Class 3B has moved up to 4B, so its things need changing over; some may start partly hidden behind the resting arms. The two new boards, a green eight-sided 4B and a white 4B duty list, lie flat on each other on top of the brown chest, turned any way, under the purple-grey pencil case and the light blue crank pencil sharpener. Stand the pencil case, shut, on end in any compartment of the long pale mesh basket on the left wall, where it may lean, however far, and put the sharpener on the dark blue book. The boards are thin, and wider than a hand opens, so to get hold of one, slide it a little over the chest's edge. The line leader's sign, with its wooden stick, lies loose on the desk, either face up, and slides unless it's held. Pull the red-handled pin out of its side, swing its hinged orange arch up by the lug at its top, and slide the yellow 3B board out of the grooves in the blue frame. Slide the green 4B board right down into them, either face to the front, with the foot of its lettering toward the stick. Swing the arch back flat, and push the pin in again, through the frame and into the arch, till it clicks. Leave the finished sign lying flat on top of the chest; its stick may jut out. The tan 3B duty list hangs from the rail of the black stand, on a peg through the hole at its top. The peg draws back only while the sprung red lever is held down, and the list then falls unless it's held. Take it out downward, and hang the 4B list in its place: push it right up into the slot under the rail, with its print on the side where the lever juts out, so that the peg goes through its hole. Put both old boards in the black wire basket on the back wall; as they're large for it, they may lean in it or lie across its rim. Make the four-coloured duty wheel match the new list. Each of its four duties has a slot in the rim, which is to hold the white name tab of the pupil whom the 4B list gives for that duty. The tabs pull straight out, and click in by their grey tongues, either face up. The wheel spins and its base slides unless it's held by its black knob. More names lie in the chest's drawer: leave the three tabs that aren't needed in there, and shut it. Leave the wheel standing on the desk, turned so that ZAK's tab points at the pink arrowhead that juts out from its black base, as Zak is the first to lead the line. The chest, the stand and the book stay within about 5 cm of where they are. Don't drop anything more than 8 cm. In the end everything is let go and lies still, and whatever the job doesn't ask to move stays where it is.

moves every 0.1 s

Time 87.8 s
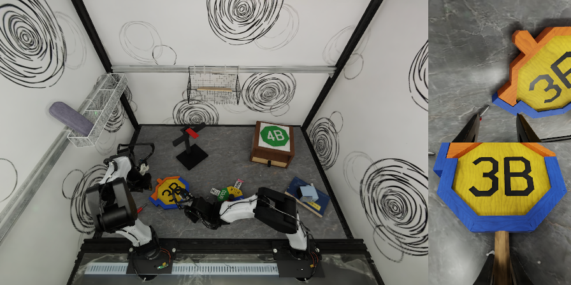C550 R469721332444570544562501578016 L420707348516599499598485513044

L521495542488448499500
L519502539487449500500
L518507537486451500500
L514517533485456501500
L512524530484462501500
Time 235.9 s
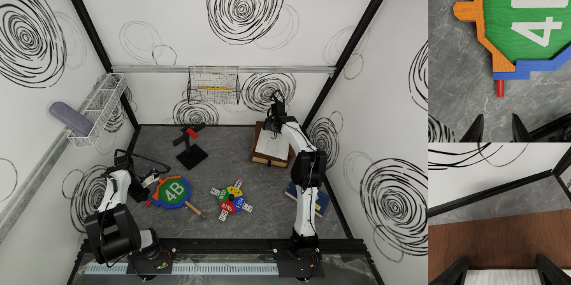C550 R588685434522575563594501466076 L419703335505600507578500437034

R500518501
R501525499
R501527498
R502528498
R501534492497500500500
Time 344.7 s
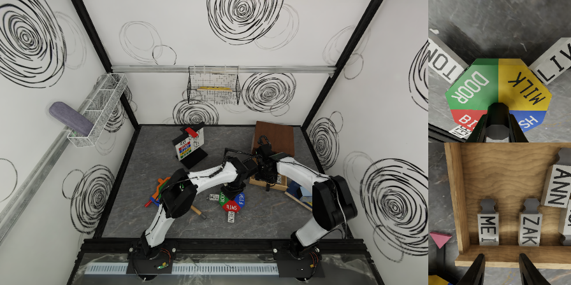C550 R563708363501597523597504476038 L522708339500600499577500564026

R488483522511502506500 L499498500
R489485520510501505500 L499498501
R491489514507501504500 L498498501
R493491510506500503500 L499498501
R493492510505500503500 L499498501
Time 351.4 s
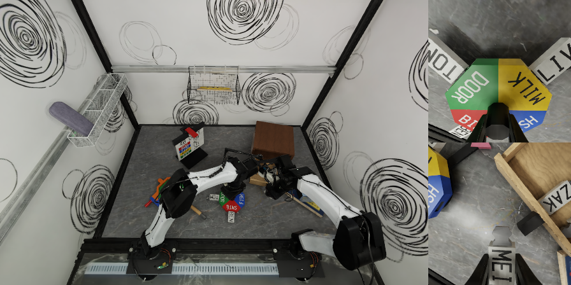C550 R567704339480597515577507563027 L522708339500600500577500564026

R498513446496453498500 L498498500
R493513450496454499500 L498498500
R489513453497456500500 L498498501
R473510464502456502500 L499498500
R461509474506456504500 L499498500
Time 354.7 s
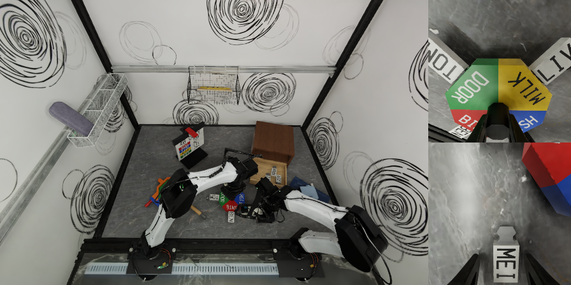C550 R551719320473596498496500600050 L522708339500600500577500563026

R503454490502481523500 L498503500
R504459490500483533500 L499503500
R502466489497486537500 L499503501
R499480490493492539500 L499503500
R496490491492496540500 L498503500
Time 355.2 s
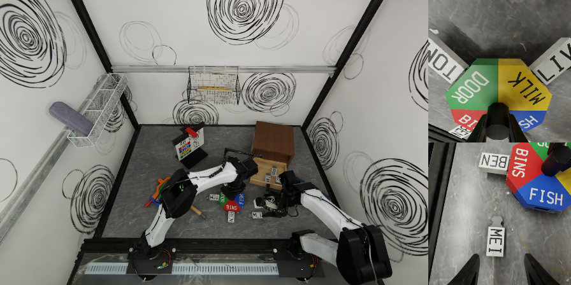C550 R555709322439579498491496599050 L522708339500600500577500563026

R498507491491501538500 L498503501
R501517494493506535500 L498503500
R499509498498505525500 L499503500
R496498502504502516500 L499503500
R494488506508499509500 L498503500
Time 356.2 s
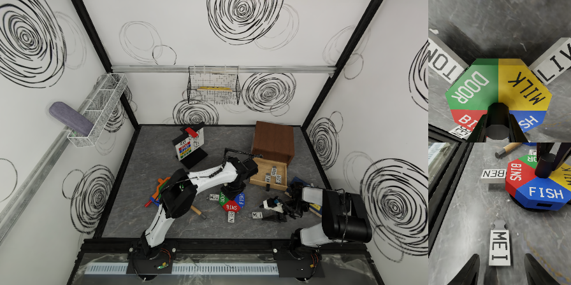C550 R557715321417555498497499600050 L522708339500600500577500563026

R498493497497501503500 L498503500
R498493497497501503500 L498503501
R498493497497501503500 L499503501
R497493496496501503500 L498503500
R497493496496501503500 L498503500
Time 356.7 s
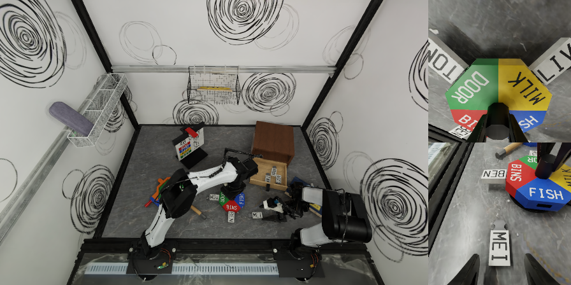C550 R556715321417555498496498600050 L522708339500600500577500563026

R497493496496501503500 L498503500
R498493497496501503500 L499503500
R498493497496501503500 L498503500
R498493496496501503500 L498503500
R498493496496501503500 L498503500
R497493496496501503500 L498503500
R497493496495501503500 L498503501
R498493496495501503500 L498503501
R498493496495502503500 L498503500
R498493496495502503500 L499503501
R498493496495501503500 L499503500
R498493496495501502500 L498503500
R495499498497501502500 L498501500
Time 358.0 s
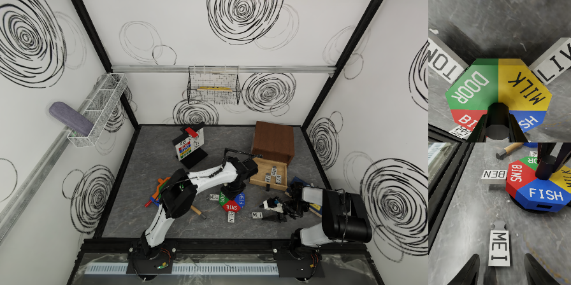C550 R556715321416555498496497600050 L522708339500600500577500563026

R493503500497502502500 L498500500
R492505500498502502500 L498500500
R492505499496502503500
R493504498494502503500
R493504497493502503500
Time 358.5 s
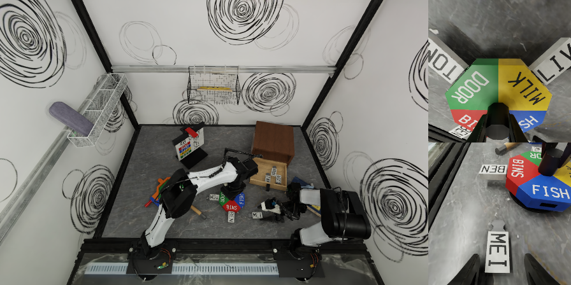C550 R555718322417555499495495600050 L522708339500600500577500563026

R494502496493502503500
R495502496494502503500
R497503497494503503500
R497502496494502503500
R497499496494502502500
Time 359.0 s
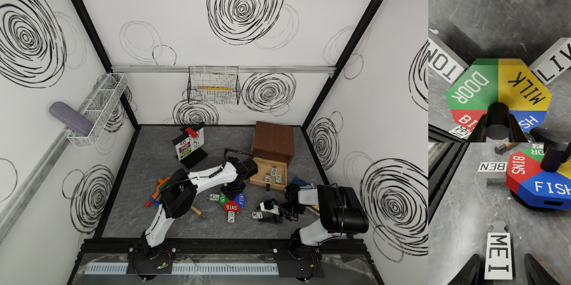C550 R554720322416554499497497600050 L522708339500600500577500563026

R498499497495501501500
R499499496495501500500
R499499496496501500500
R499499496495501500500
R499499496495501500500
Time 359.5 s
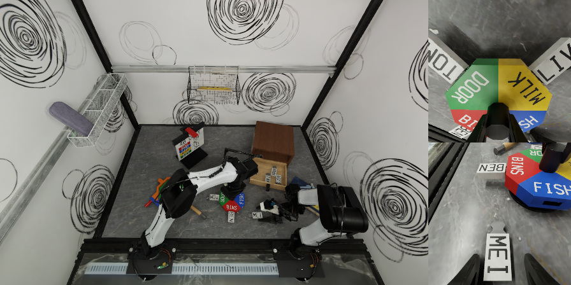C550 R553720322415553499497497600050 L522708339500600500577500563026

R499499496495501500500
R499499496496501500500
R499499496496500500500
R499499495496500500500
R500499495496500500500
R500499495495500500500
R500499495495500500500
R500499495495500500500
R500499496496500500500
R500499496496500500500
R500499496496500499500
R500499496496500500500
R500499496496500500500
R500499496496500500500
R500499496496500500500
R500499496496500499500
R500499496496500499500
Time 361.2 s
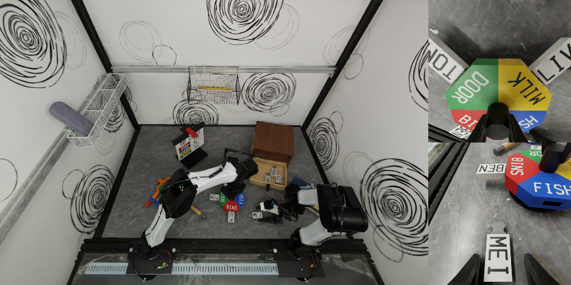C550 R553720322415553499497498600050 L522708339500600500577500563026

R500499496496500499500
R500499496496500499500
R500499496496500499494
R500499497496500499494
R500499497496500499488
R500499498497500499488
R500499499498500499488
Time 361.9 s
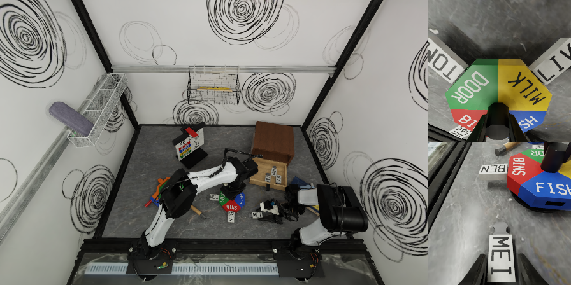C550 R553720321415552498497499600034 L522708339500600500577500563026

R500499499498500499488
R500499499498501499488
R501499500498501499488
R501499500498501499488
R501499499498500499494
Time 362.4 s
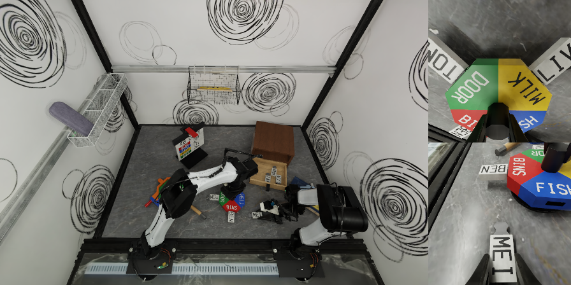C550 R553720321415552498497500600026 L522708339500600500577500563026

R500499500499500499494
R500499500499500499494
R501499500499501499504
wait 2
R501488499498501499500
R501476498497501500500
R502466512498504501500
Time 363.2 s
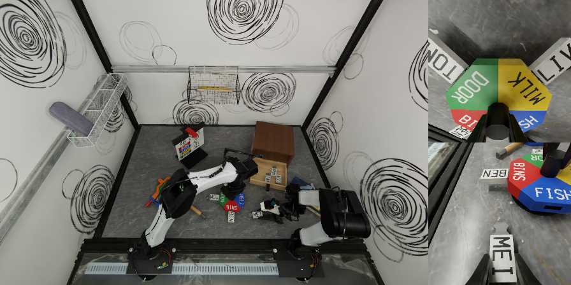C550 R553717321415553498497499600027 L522708339500600500577500563026

R504463526498506503500
R505472531498508505500
R504481529497509506500
R501489522496508507500
R500490520497507507500
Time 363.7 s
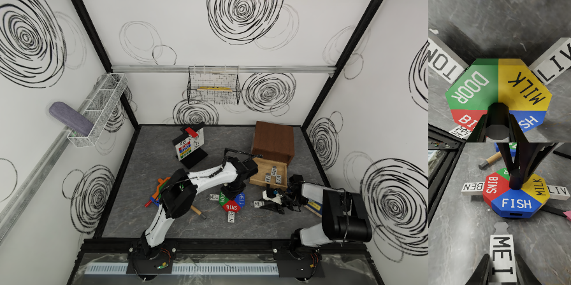C550 R555710330415552504504499600027 L522708339500600500577500563026

R500490522500506506500
R500490521502505506500
R499494515501504505500
R498498511501503505500
R497500508500503504500
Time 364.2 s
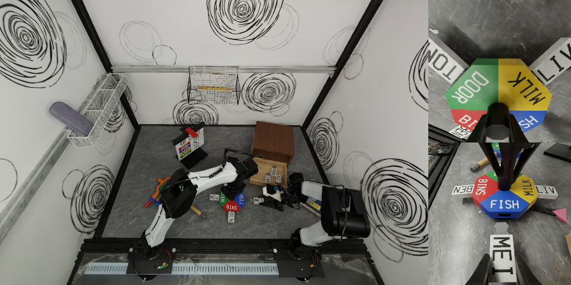C550 R555710334414550507508500600027 L522708339500600500577500563026

R496502506500502504500
R495503504499502504500
R496503502499501504500
R496500501499501504500
R496497502500501504500
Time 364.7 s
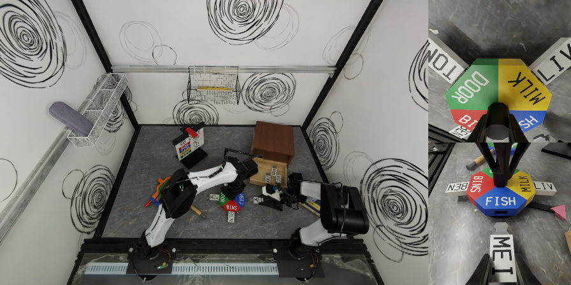C550 R555712336414550508510500600027 L522708339500600500577500563026

R496497501500501504500
R496496501500501504500
R496496500500500504500
R496496500500500504500
R496495500500500504500
R497495500500500504500
R497495500500500504500
R497496500500500504500
R496495500500500504500
R496495500500500504500
R497496500500500504500
R497496501500500504500
R496495500500500504500
R497495500500500504500
R497495501500500504500
R497495501500500504500
R497495500500500504500
R497495501500500504500
R496495500500500504500
R497495501500500504500
R497495501500500504500
R497495501500500504500
R497495501500500504500
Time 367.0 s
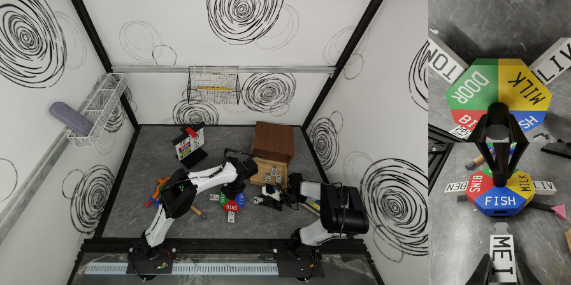C550 R555712336414550508510501600027 L522708339500600500577500563026

R493498501500500505500
R491501501501500505500
R491504501501500504500
R493504501
R494503503
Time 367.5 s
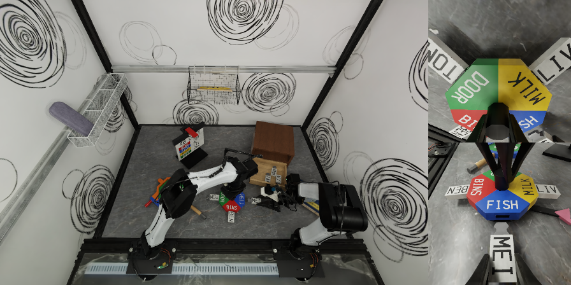C550 R553713335412547508509501600027 L522708339500600500577500563026

R493502502
R493503501
R493503501
R495501503
R497500503
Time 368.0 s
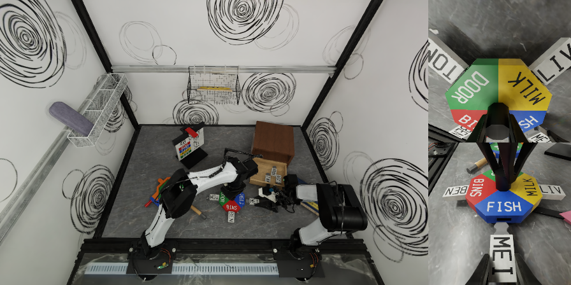C550 R551715335412547507509501600027 L522708339500600500577500563026

R498499503
R499499502
hold
hold
hold
hold
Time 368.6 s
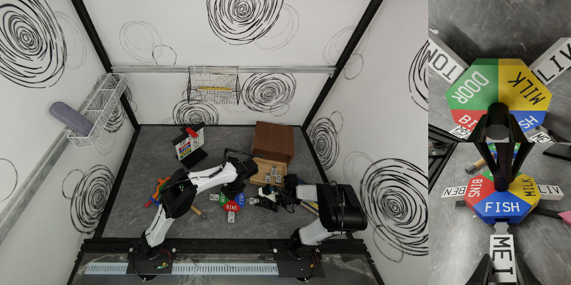C550 R551715335412547508510501600026 L522708339500600500577500563026

R497500500 L498501500
R495501501
R495501501
R496501502
R497501502
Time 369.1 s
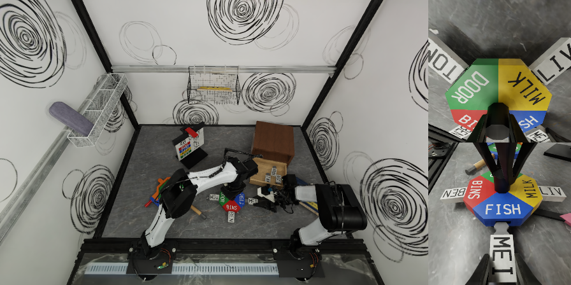C550 R549715335412546508510501600026 L522708339500600500577500563026

R497502502
R497502502
R498502502
R498503501
R498504500
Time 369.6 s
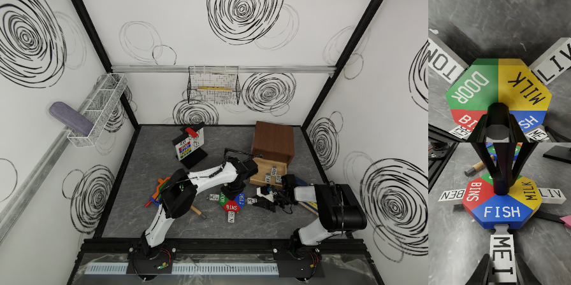C550 R548715336411545508510501600027 L522708339500600500577500563026

R498505500
R499506500
R499506499
R499507499
R499507499
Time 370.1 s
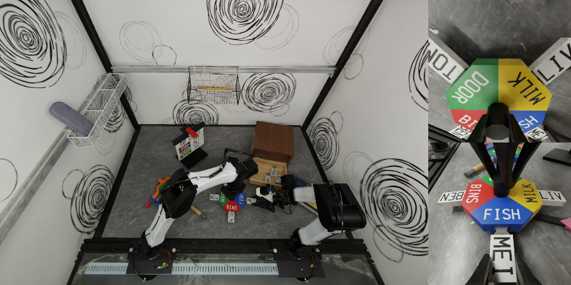C550 R547715336410544509510500600027 L522708339500600500577500563026

R500507499
R501507499498501497500
R502507499498501497500
R502507499499501497500
R502507499499500497500
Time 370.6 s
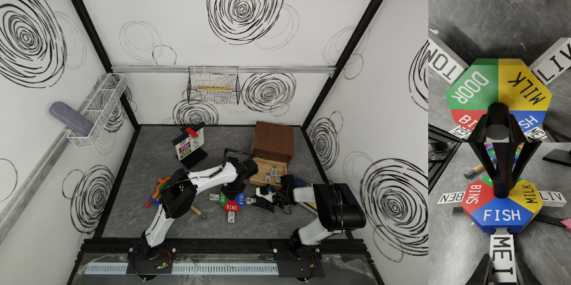C550 R547715336410543509510500600027 L522708339500600500577500563026

R502507499499500497500
R502507499499500497500
R502506499499500497500
R502506499499501497500
R500505500499500496500
R499503500499500495500
R497502501499500495500
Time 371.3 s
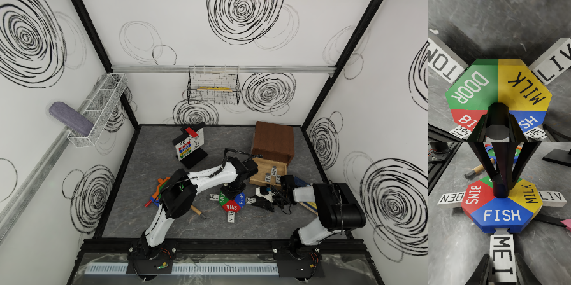C550 R547715336410543508510501600027 L522708339500600500577500563026

R495501502499500494500
R493501502499500494500
R491501503500501494500
R491501503500501495500
R492501503500501495500
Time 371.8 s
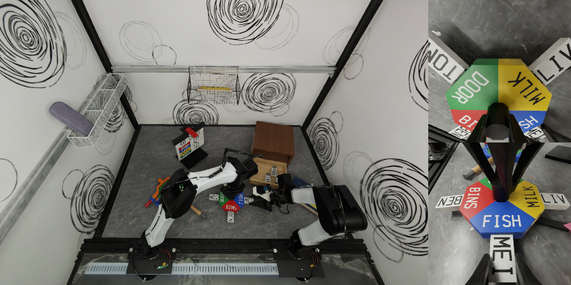C550 R544715336412546507510502600027 L522708339499600500577500563026

R493502502501500496500
R495502502501500497500 L502501500
R497502501502500497500 L504502500
R498502501502500497500 L505502500499500497500
R498502501502500497500 L505502500498500497500
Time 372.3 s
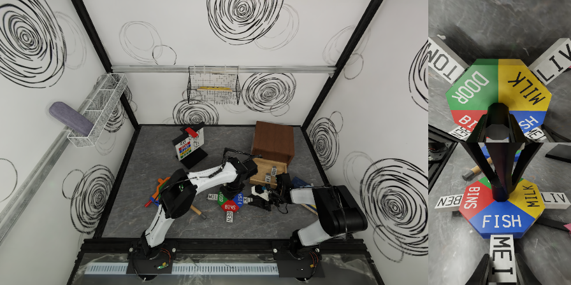C550 R543715336412547507510503599027 L521708339498600501577501563026

R501502501502500498500 L505502499498500497500
R504503500 L505502499498500497500
R505503500502500499500 L505502499498500497500
R504503500 L505502499498500497500
R503503499 L505502499498500497500
R503503499 L505502499499500497500
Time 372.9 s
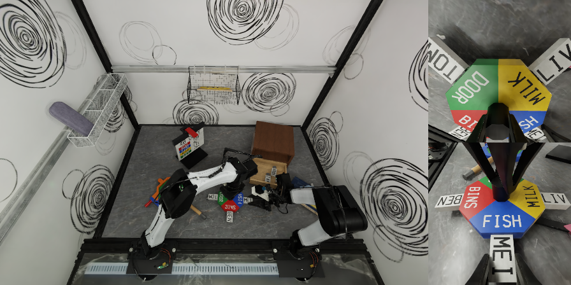C550 R543715336412547508509502600027 L521708339498600501577501563026

R503503499 L504502500
R503503499 L504502500
R503503499 L504502500
R503503499 L504501500
R502503499 L504501500
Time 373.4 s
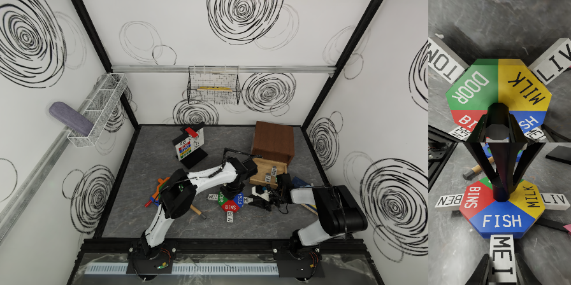C550 R543715336412546508509501600027 L521708339499600501577500563026

R501502499 L504501500
R501502499 L503501500
R501502499 L503501500
R501502499 L503501500
R501502499 L503501500
R501502499 L503501500
R501502499 L503501500
R501502500 L503501500
R501502500 L503501500
R501502500 L503501500
R501502500 L503501500
R501502500 L503501500
L503501500
L503501500
L503501500
L503501500
L503501500
R501502500500500499535 L503501500499500498540
R501502500500500499535 L503501500499500498540
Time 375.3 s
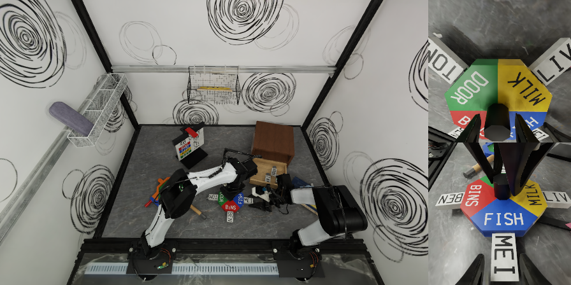C550 R544716335412548507509502600050 L521708339499600501577500563053

R500500501500500500521 L503500500499500499540
R499496505 L502498500499500499522
R498495505 L500498500499500500513
R498495505 L500497500
R498495505 L500497500
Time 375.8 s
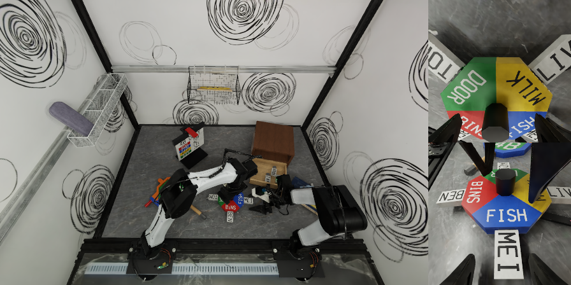C550 R544717335413549507509503599061 L522709339500600500577500563085

R498495505 L500497501
R498495505502500502500 L500497501
R498495505502500502500 L500497501
R498495505502500502500 L500497501
R506491498499499499500 L496491499499500501500
R513488491496498496500 L492485497499500502500
R520479491497498495500 L491484496499513503500
R523473493500497495500 L491484496499525502500
R527468500503498497500 L494486498500538501500
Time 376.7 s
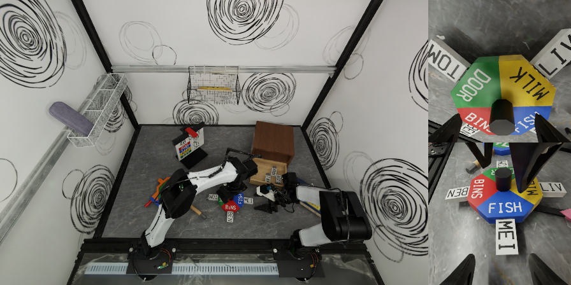C550 R551712335415553507511505599061 L520707338497600498584503553085

R529467504505499498500 L496488499500546500500
R519475501504498500500 L498489500500550499500
R508483496503496500500 L499490501501551498500
R500490493501496500500 L500490502501550498500
R499492497501497500500 L500491501501550498500
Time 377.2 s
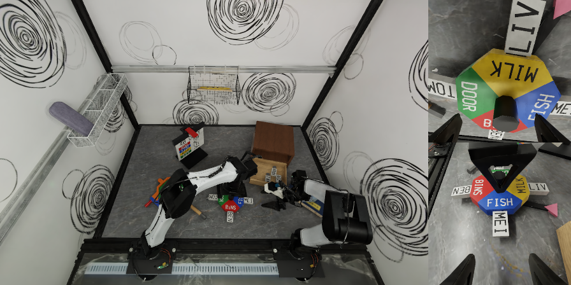C550 R557706335416553508512503599061 L520707337496600498600504500085

R499492501 L500491502501550498500
R499492502503499500500 L501491502501550498500
R499492503503499500500 L500491502501550498500
R500492504503499500500 L501491502501550498500
R500492503 L501491502501546498500
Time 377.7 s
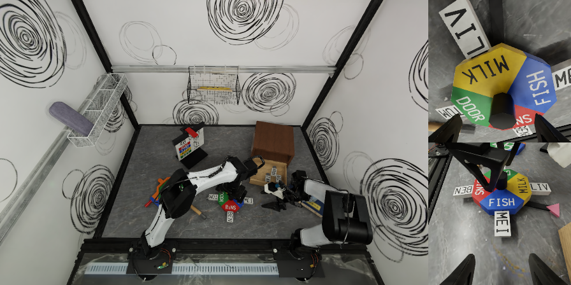C550 R557706335416553508511503599061 L520707337496600498584502445085

R499492503 L501491502501541498500
R499492503 L501491502501528498500
R499492504 L501491502501517498500
R500492504 L501491502502509498500
R499492504 L502491502502505497500
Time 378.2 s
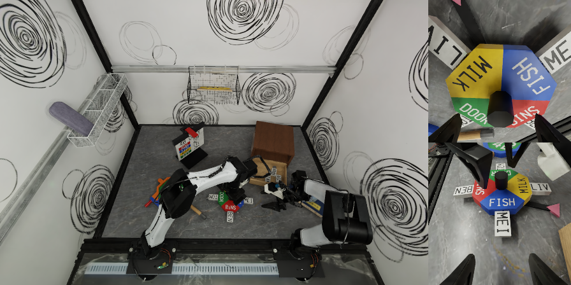C550 R557706334416553507511503599061 L519707337496600497566501425085

R499492504 L503493503502503497500
R499492504 L504496504502502497500
R500492504 L506498505503502496500
R500492504 L507501505503502496500
R499493503 L506500504502502496500
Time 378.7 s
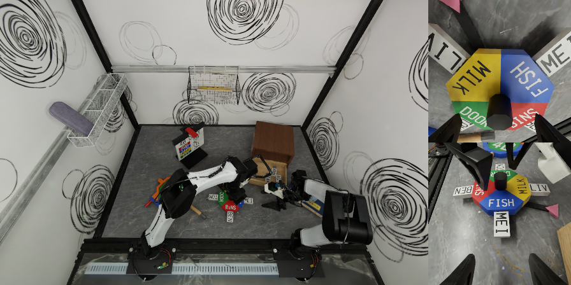C550 R557706335416553508511503599061 L520707338498600498564500424085

R499494502 L504500503502501497500
R499494502 L502499502
R499494502
R499494502 L501499502
R499494502 L501499502
R499495502 L500499502
R499495502 L500498501
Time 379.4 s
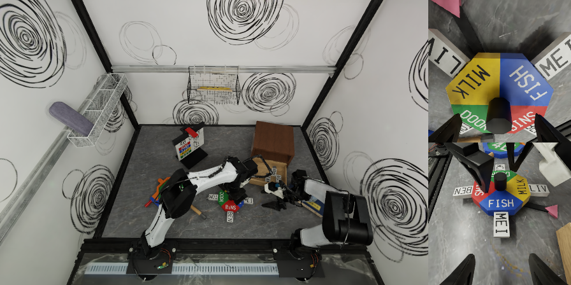C550 R557706335416553508511502599061 L521707338499600499564500423085

R499495502
R499496502 L501498501
R499496502 L501498501
R499496502 L501498501
R499496502 L500498501
R499496502 L500498502
R499496501 L500498501
R499497500 L501497501
L501497501
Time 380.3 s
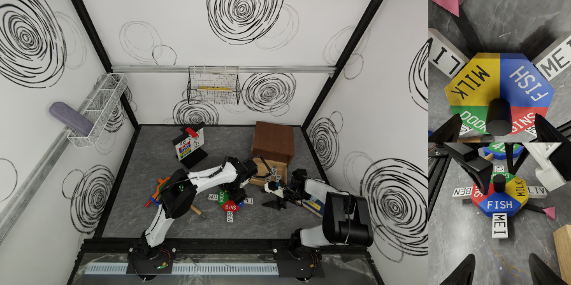C550 R557705336416554508510501599061 L521708338499600499564500423085

L501497501
L501497501
L501497501
L500497501
L500496501
L500496501
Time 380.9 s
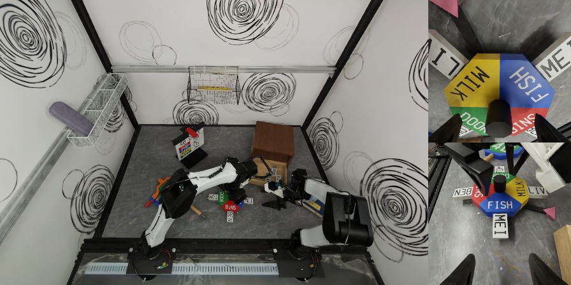C550 R557705335416554508510501599061 L521708338499600499564500423085

L500496500
L500496500
L500499500501501499494
L501502501501500499494
L501502501501500499488
L501499501501500499488
L501498501501500499488
